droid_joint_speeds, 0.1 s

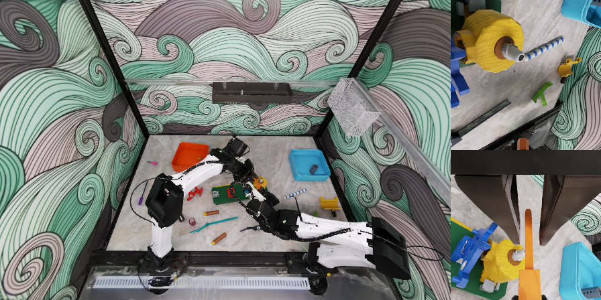R joints 66 71 38 -12 57 -7, 247 -100 174, 93 0 -37, 27 -68 68, 13. L joints -40 110 93 -40 32 -67, 304 -78 175, 1 -71 -71, 27 -68 68, 20. Camera -135 54 887, 65 0 -76, 1 -100 1

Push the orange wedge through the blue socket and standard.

[0.01, 0.00, 0.00, 0.00, 0.00, 0.03, 1.00, 0.06, -0.05, 0.06, -0.18, 0.03, 0.09, 0.79]
